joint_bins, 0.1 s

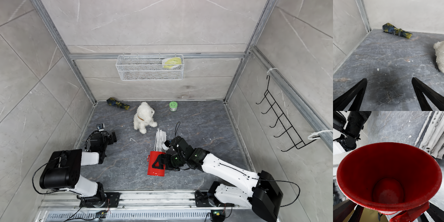R joints 50 65 41 -25 -33 51, 126 -20 155, -6 77 -64, 16 -63 -76, 90. L joints 5 88 19 42 -5 -2, 375 352 70, 88 17 -45, 19 -98 0, 94. Camera -122 -55 891, 65 0 -76, 0 -100 -1

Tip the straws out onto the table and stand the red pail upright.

130 126 126 131 133 125 132 128 128 128 128 128 128 255
